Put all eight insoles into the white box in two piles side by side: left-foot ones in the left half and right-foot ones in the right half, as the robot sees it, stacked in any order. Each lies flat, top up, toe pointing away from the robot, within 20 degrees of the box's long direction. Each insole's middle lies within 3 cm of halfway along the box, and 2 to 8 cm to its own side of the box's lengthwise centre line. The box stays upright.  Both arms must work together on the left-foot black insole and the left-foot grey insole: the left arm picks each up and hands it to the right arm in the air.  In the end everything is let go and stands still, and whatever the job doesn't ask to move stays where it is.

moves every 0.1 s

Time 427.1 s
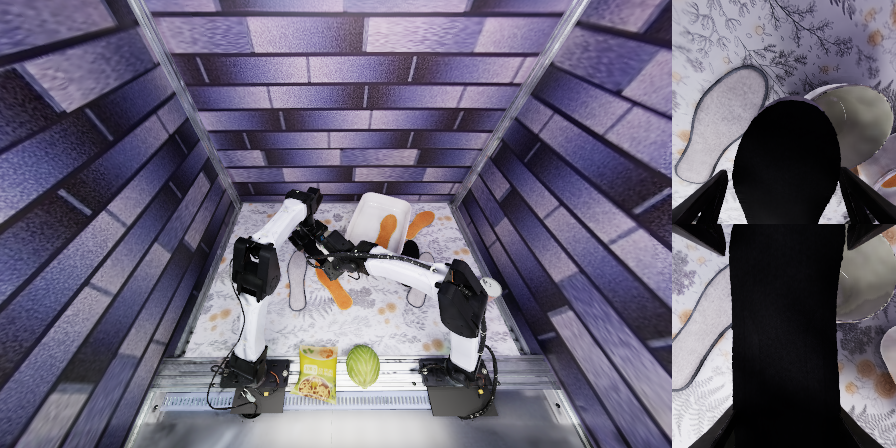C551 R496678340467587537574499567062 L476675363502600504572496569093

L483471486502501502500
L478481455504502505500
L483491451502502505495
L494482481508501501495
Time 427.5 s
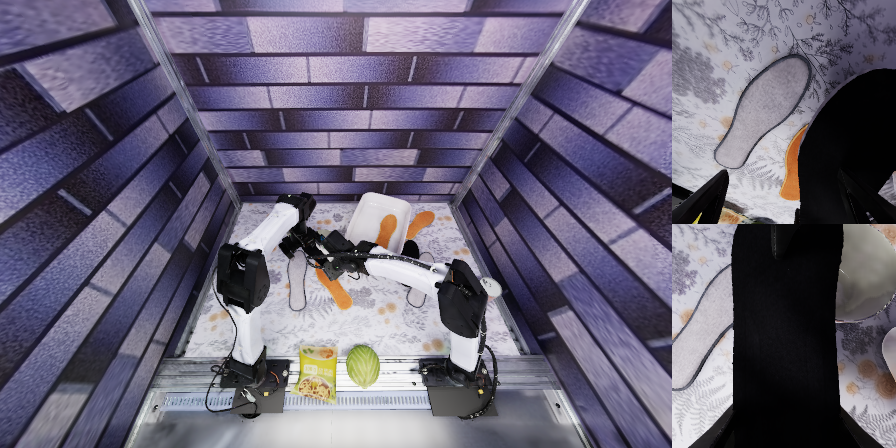C551 R496678340467587536574500567062 L468672351497600500573503569091

L504482508511501498495
L504492509507500499500
L503493505505500499500
L502493503504500499500
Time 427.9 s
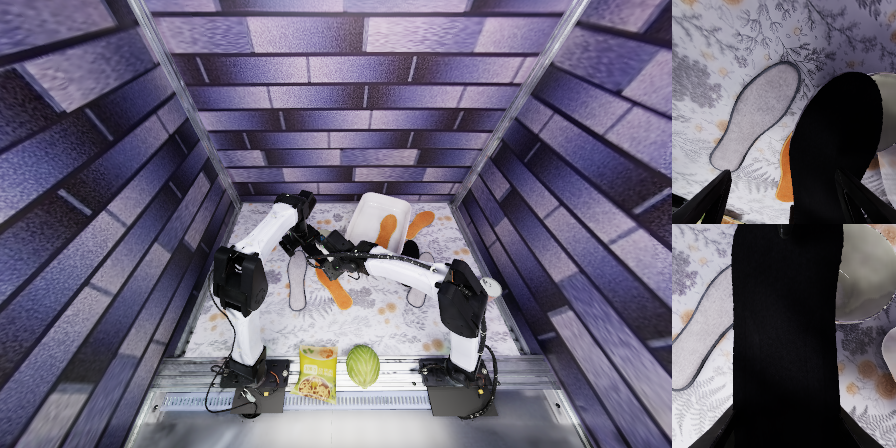C551 R496678340467587536574500567062 L469670353497600504573499568087

L502493502503500499500
L501493501
L501494500
L501494500
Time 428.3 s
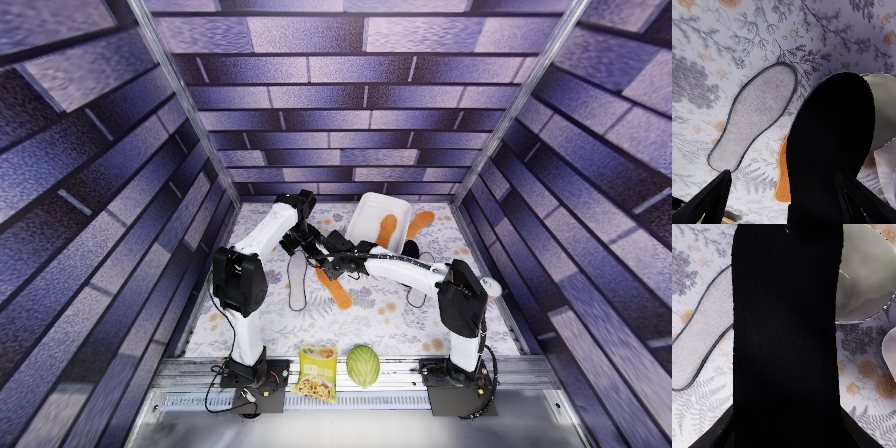C551 R496678340467587536574500567062 L469669353498600506573497568087

L500496500
hold
hold
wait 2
R511499500501504500500
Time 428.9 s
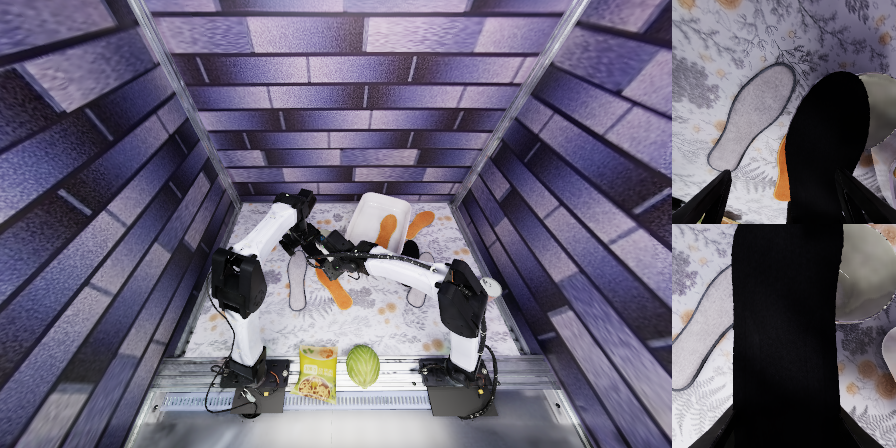C551 R496678340467587537574500567062 L469668353498600507573497568087

R521498500501508500500
R545493499500517500500
R565484500501524500500
R578476511502533501500
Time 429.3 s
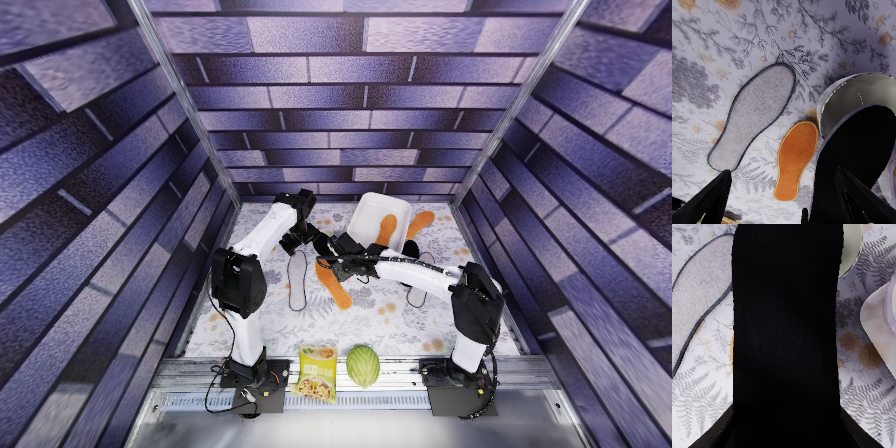C551 R509678339474588540584500555062 L469668353498600507573497568087

R582475518502537501500
R572486536500539500500
R563498549498540498500
R543504562497537497500
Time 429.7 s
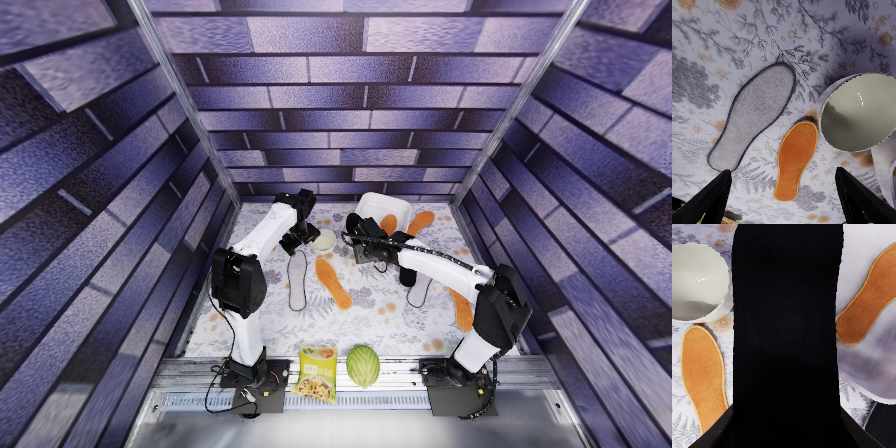C551 R528671350487586550597502523062 L469668353498600507573497568087

R527505571497533497500
R517508570497529497500 L512507489504502504495
R515510566496527497500 L524514478507504507495
R516522552495523496500 L540523463512506512500
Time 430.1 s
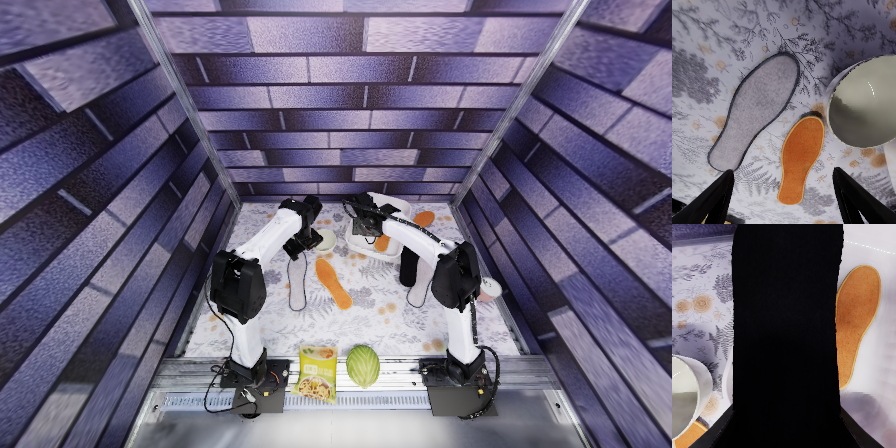C551 R530670381502585553599505489062 L474672347493599508576500565083

R516533540495520496500 L550525460518507514500
R517547517493514495500 L551528462523505515500
R515552505494509495500 L550529465525504515500
R512550498495505495500 L545527470526502513500
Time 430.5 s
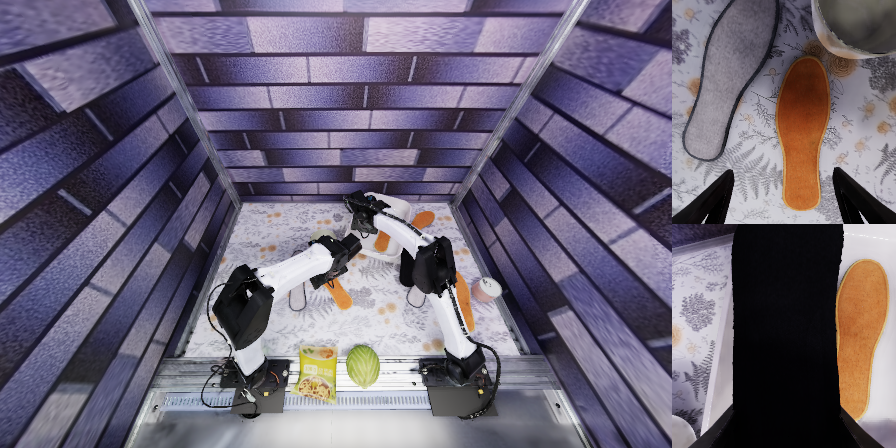C551 R532681388510587549597502476062 L492681329480594527585503553083

R509548499498503496500 L542525472526501512500
R507543502499502497500 L530523480521498511500
R507539502499502497500 L520523485517497510500
R506532502 L506516495511496507500
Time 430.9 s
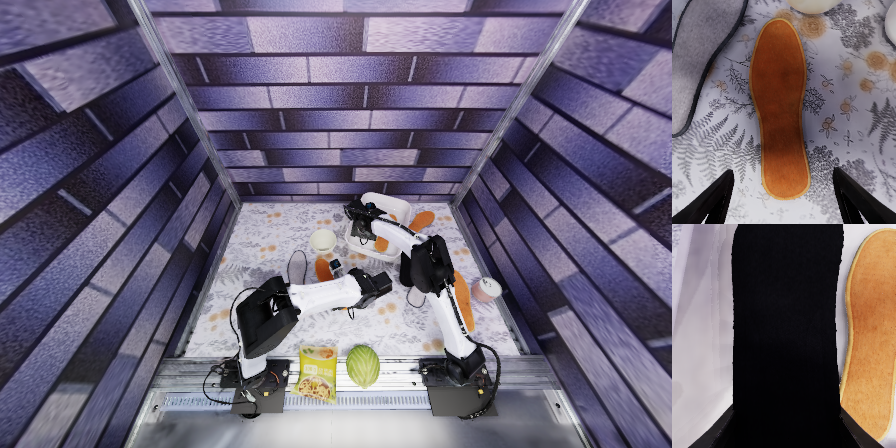C551 R533691388511587548597502475062 L505687319474586545587501549083

R507529501 L497508503508496504500
R508523500499501497500 L494504506505497503500
R508519499499501497500 L494505504503498503500
R508516498498501497500 L494506502502499504500
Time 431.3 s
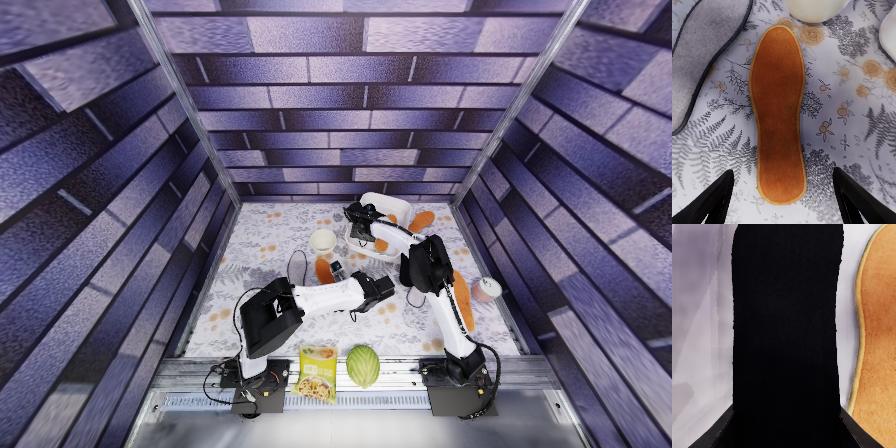C551 R532694389510586549597503475062 L506687320473583548586498551083

R509515498498501496500 L495506502501499504500
R509514497497501496500 L495507501500500504500
R509514497497501496500 L496506500499500503500
R509514497497501496500 L497504499
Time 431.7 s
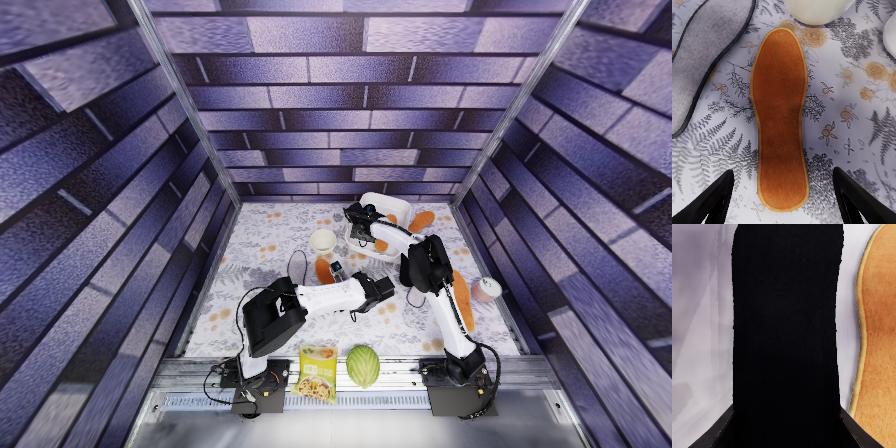C551 R533696389511586549597502474062 L505688320471582549586500552083

R507511497498501497500 L497502499
R505506497 L498502500
R502501498 L498501500
hold
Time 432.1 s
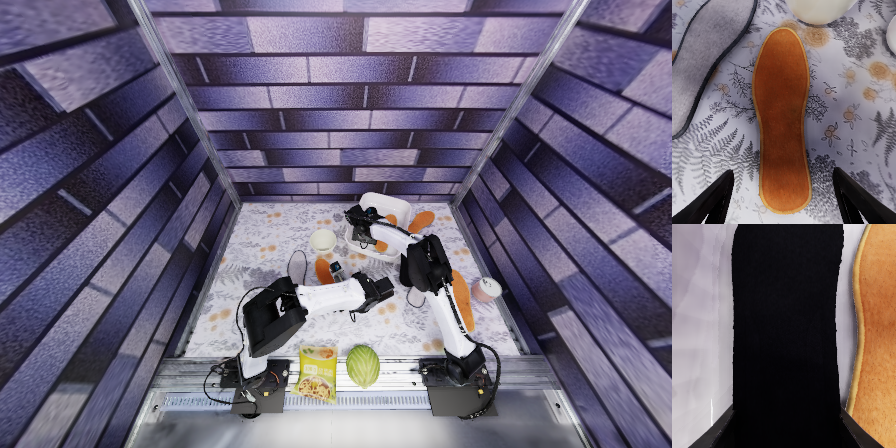C551 R535698388514587547596499473062 L504688320470582548585501552083

R499497501
R499497501
R499497501
R499497501
R499497501
R499497501
R499497501
R499497501
R499499501500500501516 L501509500
R499500501500500501516 L501518501
